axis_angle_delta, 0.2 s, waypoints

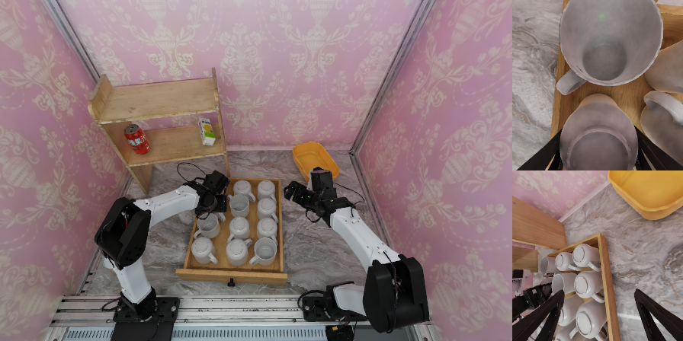R 347 -203 167, 63 33 -70, -14 -84 -53, 95. L 357 126 68, 38 7 -92, 9 -100 -4, 74. Camera -125 -55 890, 63 0 -77, 0 -100 -1

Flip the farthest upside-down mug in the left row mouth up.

right position: -0.8 1.6 0.7; rotation: 0.63 0.78 -0.06 7.5
left position: 0.0 0.0 5.8; rotation: -0.55 -0.83 0.00 1.4; gripper: 6.2
